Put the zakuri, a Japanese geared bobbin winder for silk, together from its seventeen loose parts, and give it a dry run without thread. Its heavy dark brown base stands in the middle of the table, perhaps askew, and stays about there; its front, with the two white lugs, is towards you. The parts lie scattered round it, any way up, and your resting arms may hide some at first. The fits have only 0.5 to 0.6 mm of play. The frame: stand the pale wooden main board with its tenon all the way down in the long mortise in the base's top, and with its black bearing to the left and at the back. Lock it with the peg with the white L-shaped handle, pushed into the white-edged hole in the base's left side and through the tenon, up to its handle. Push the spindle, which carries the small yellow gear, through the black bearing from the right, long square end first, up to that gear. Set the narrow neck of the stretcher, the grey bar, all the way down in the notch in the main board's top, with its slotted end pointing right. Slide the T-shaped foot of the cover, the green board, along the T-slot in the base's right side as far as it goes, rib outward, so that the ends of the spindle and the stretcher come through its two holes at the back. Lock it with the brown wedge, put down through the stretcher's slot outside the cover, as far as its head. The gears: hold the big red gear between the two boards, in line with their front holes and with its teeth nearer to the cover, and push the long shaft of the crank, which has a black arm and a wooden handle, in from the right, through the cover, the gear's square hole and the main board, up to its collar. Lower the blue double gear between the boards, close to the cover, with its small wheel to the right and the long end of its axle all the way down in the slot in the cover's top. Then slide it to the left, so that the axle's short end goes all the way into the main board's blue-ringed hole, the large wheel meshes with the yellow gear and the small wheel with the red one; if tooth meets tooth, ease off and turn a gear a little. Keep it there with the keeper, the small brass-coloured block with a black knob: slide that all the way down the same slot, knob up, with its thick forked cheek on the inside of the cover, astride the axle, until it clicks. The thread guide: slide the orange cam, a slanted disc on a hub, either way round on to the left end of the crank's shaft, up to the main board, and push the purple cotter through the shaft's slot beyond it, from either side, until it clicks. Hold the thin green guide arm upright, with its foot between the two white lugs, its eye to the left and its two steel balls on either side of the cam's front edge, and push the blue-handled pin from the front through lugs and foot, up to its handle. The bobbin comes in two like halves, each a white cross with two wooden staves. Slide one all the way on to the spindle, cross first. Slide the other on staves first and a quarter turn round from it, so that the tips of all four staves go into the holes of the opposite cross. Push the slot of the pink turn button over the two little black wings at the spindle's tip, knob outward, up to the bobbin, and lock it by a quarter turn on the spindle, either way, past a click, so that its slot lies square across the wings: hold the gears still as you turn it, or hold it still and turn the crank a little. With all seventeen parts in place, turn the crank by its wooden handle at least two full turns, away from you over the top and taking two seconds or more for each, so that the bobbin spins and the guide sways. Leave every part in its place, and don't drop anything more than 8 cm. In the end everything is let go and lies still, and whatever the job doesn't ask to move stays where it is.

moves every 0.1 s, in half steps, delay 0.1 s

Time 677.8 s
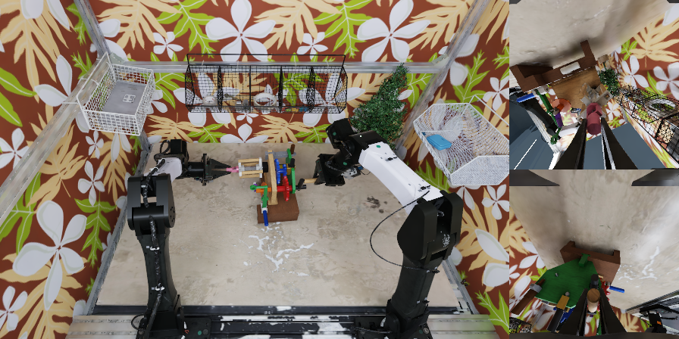C550 R550674385466592520514526404015 L479684406596521520489462592016

R500498500500500500495
R500498500500500500507
hold
hold
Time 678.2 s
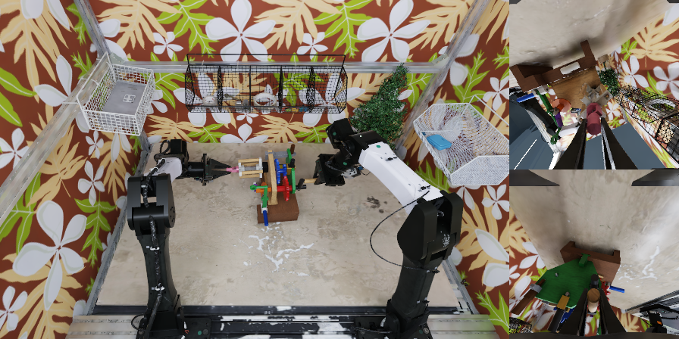C550 R550674385466592520513526404015 L479684406596520520489462592016

hold
R501498504 L499498506527500501506
R501496507 L496494511555502505500
R499496511 L496494508570502508500
R497496515 L498492507578498514500
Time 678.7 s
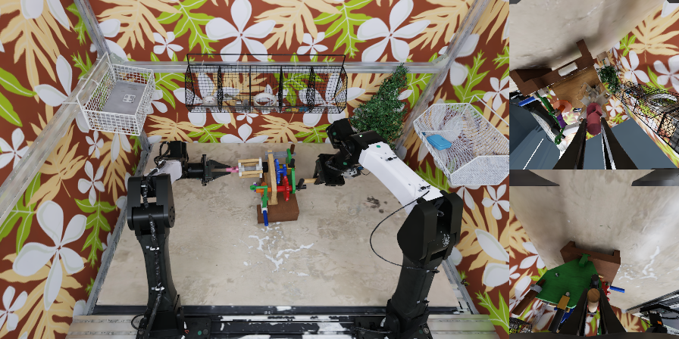C550 R550674386466592520513526404015 L479684406597516521489453587016

R497496518 L498490507579496516500
R497498518 L498490507579496516500
R497498515 L499488506579496516500
R496500511 L499488506579494516500
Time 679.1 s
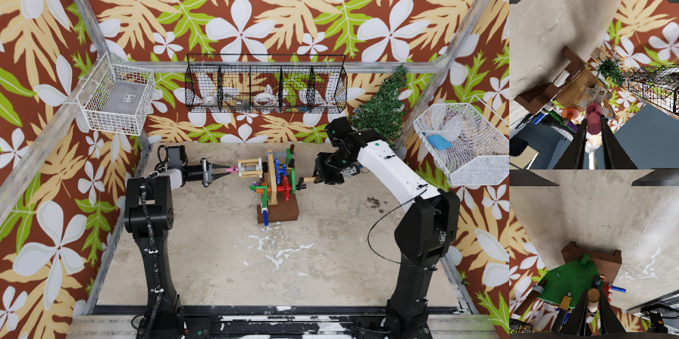C550 R550674387466592520513525404015 L479684406596511524492426567016

R496500508 L500488503580494513500
R496500508 L500488503580494513500
R496500508 L500488503580494513500
R496500508 L500488500580494513500
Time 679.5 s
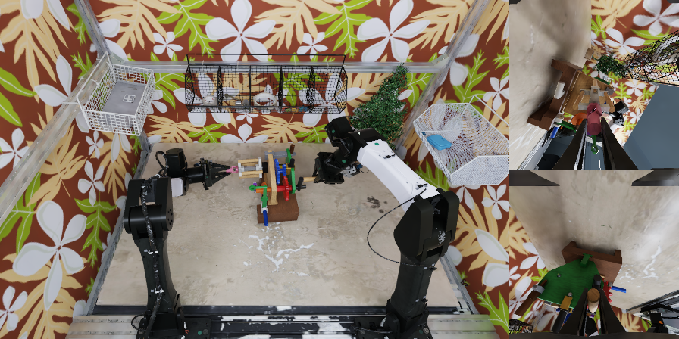C550 R550674387466592520513525404015 L479684405596507528495408538016

R496500508 L500488500580496513500
R497500505 L500490500581496512500
R498500504 L500490500583498510500
R498500504 L499490498583496510500
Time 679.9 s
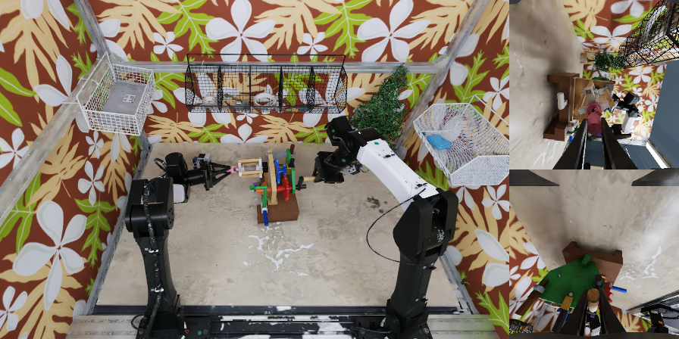C550 R550674387466592520513525404015 L479684405595502530500400506016

R498502504 L499496498574496509500
R498502504 L499504498566494509500
R498500504 L499504498548494505500
R499500506 L499502498531494503500
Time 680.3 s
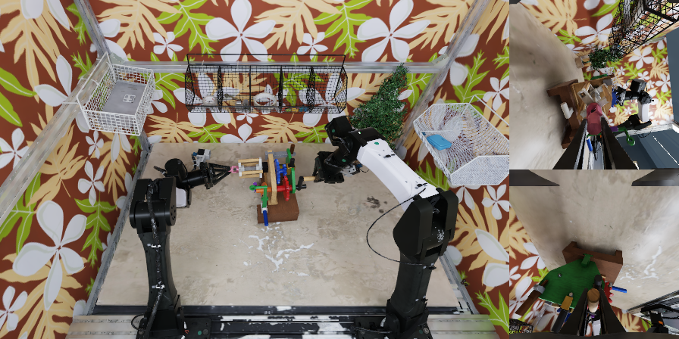C550 R550674388466592520513525404015 L479684405596496529504404474016

R498500504 L500502500517496502500
L500502500511496501500
L498502501508496501500
L498502501507496502500
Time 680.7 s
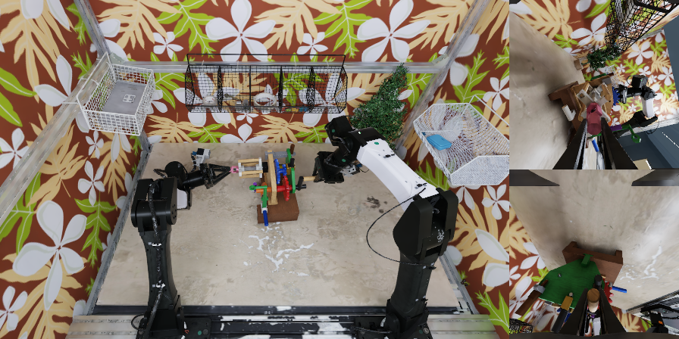C550 R550674388466592520513525404015 L479684405596494529504406466016

L500502500506496501500
hold
hold
hold
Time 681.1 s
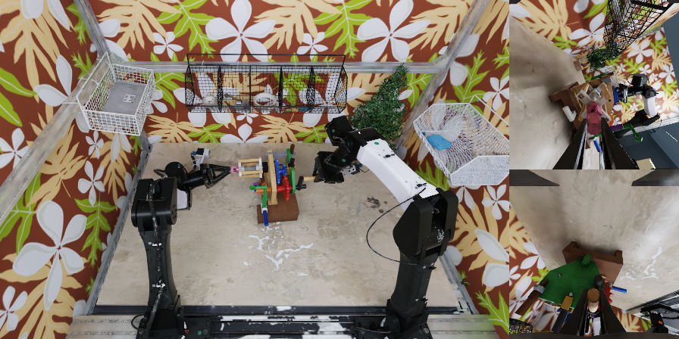C550 R550674388466592520514525404015 L479684405595494529505407464016

hold
hold
hold
hold
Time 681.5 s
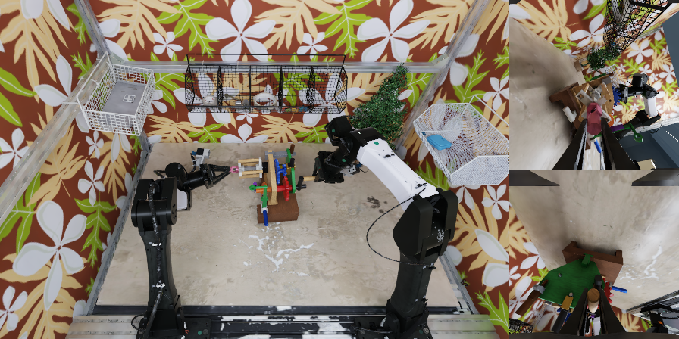C550 R550674388466592520514525404015 L479684405595494530505407463016

hold
R501500502 L497502500497500500520
R502500499 L497502500497500500520
L494500502499500498513
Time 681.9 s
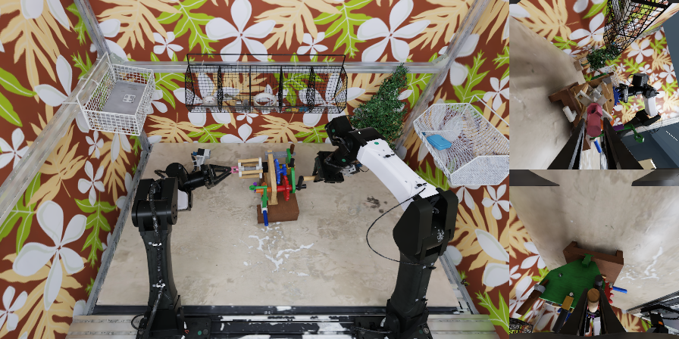C550 R550674388466592520514526405015 L481684404596494529505407464028

R502500493 L479492506
R503500487 L476488509
R504500486 L476482509506496501500
R503500485 L476480509506496501500
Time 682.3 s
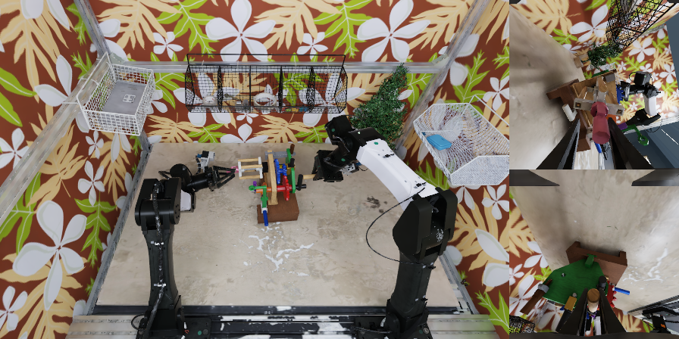C550 R550674390466591522514528405015 L483686404596494527504406466035

R504500486 L478482508506496501500
R503500485 L485482507506496501500
R504500486 L494482505
R504500486 L500482503
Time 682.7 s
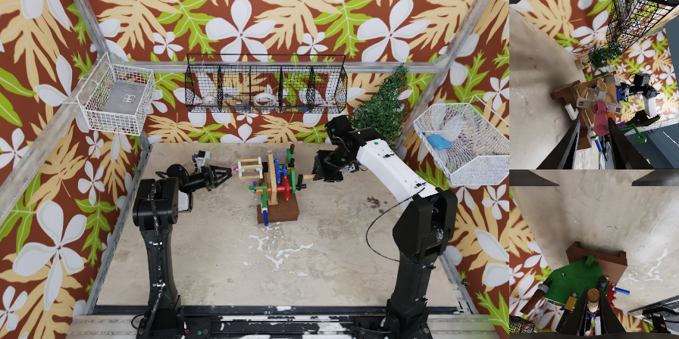C550 R550674390466591522514528405015 L480686404596494529505406466035

R504500486 L501482502
R504500489 L501484502
R502500490 L501486502
R504498492 L500486500
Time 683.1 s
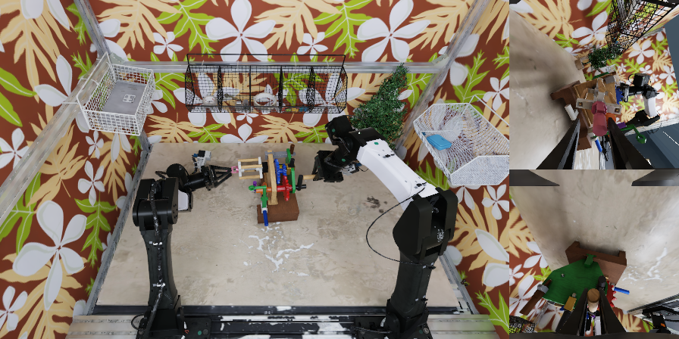C550 R550674389466591522513528405015 L480686405596494529505406465035

R505498493 L502488499
R503498495 L502492499
R503498495
R502498496 L502504499
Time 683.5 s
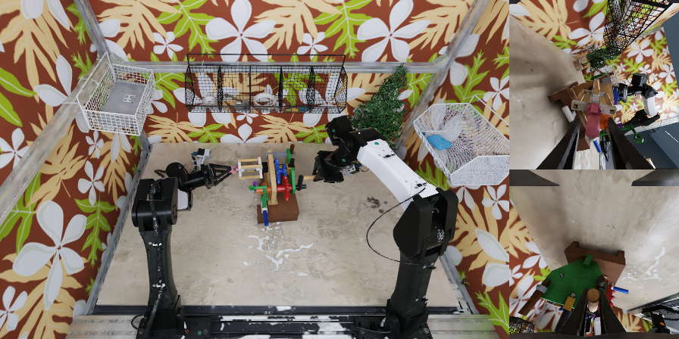C550 R550674389466592521513527405015 L480684405596494529505407464035

L502504499
L502504499
L500504500
L500504500
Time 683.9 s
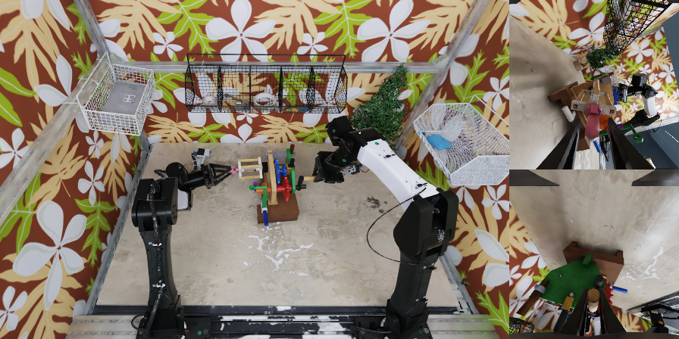C550 R550674388466592520513526404015 L480684405596494529505407463035

L500504500
L500504500
L500504500
hold
L500504500
L500504500
hold
L500504500
L484504493
L466502484500502500500
L451504480
L442506480
L461510483
L483514485
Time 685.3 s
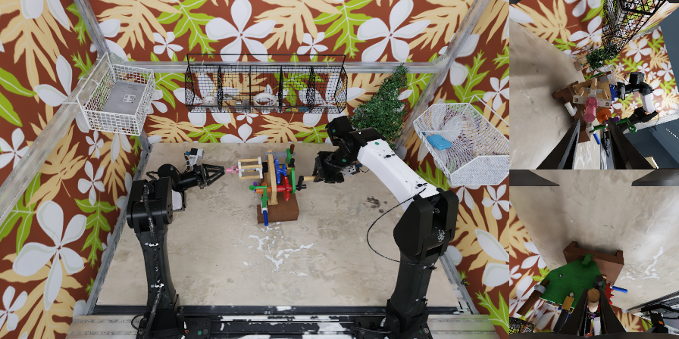C550 R550674388466592520513526404015 L473682403596493529505408461035

L498518488493502498500
L501522492492500499500
L502522493492500499500
L502522493492500499500
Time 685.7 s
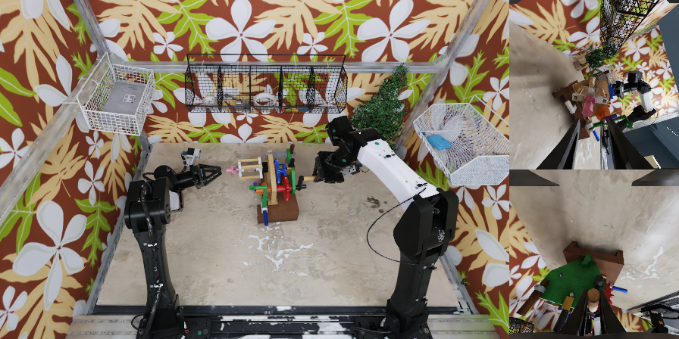C550 R550674388466592520513526404015 L471682402596493528505408461035

L500516497
L499512498
L500510500
L500510500
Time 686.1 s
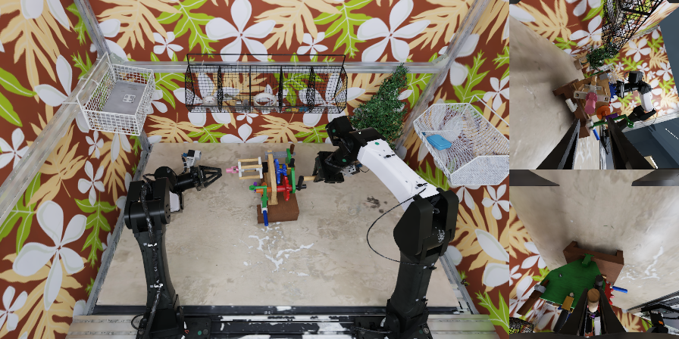C550 R550674388466592520513526404015 L471683402596494528505408462035

L500508500
L500506500
L500504500
hold
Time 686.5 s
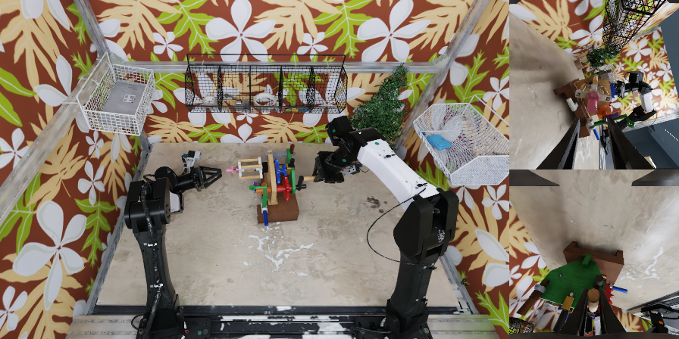C550 R550674388466592520513526404015 L471684402596494529505407463035

hold
R498500517503500500500
R497500531504500499500
R496508549
R493520567504500499500
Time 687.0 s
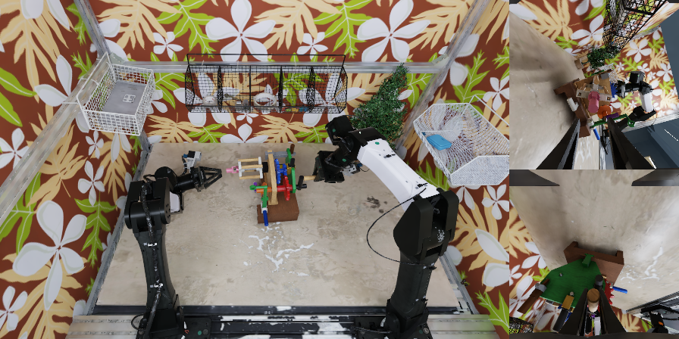C550 R550673388467592520514526404015 L471684402596494529505407463035

R491540572
R491556572503500500500
R491576562501500502500
R492594550498500501500
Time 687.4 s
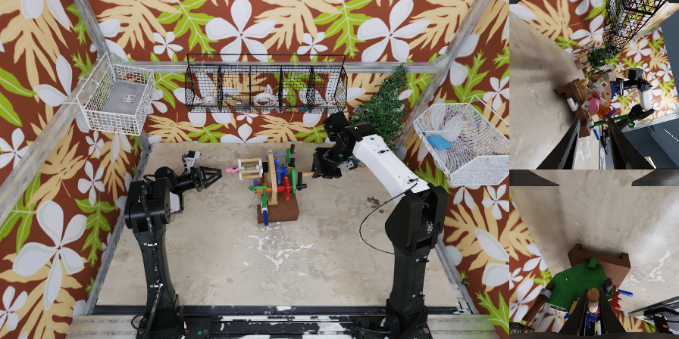C550 R550675394468592520514526404015 L471684402596494529505407463035

R494606528494498499500
R495614504489498499500
R498614481484498500500
R497610458482496499500
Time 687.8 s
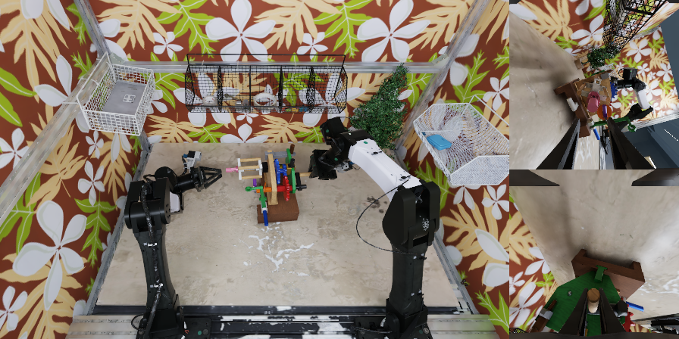C550 R549684399467591524513530405015 L471684402596494529505407463035

R501592438480496501500
R501564428486496501500
R501528438
R498518443
